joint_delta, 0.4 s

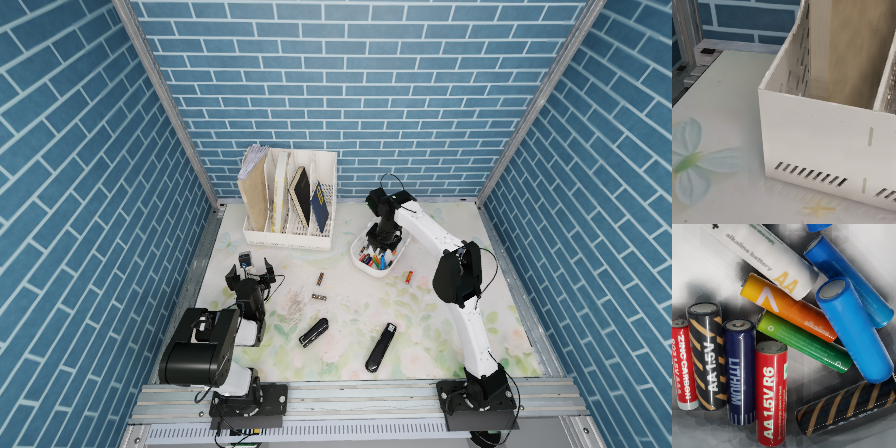R joints 27 136 130 -80 -4 63, 418 -78 103, 1 9 -100, -59 -80 -8, 14. L joints -3 87 11 65 -18 -1, 356 341 126, 95 27 -18, 27 -96 -3, 91. Camera -111 85 895, 64 -2 -77, -2 -100 1

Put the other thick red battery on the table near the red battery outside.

R508530503513485523499
